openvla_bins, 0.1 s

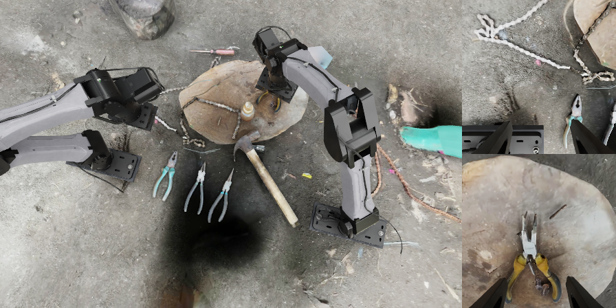R 139 -191 1011, 8 14 99, 89 45 -13, 65. L -250 -99 915, 3 10 99, 97 25 -6, 63. Camera 979, 0 -22 -98

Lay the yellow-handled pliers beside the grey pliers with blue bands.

128 128 131 127 128 128 180 128 128 128 128 128 128 178
